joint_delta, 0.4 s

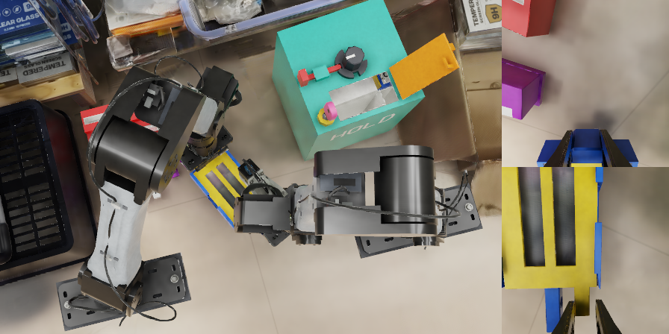R joints 76 111 24 7 7 49, 76 -28 74, 16 15 -98, 44 -89 -6, 21. L joints -38 129 54 -21 0 -63, 221 78 46, -8 6 -99, 42 -90 -9, 28. Camera -8 36 1157, 16 -4 -99, -23 -97 0

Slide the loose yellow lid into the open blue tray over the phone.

R640100437268654602499 L576403527295636522472
